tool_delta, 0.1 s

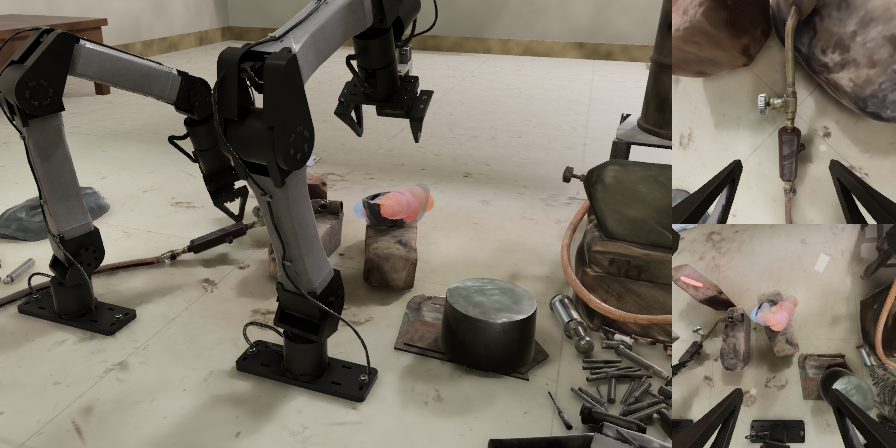R 84 250 973, 19 87 47, 93 0 -37, 92. L -201 434 1134, 20 93 30, 36 22 -91, 91. Camera 549, 0 39 92, 100 0 0

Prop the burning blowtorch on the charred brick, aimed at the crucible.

R500500500500500500501 L511482434491509483501
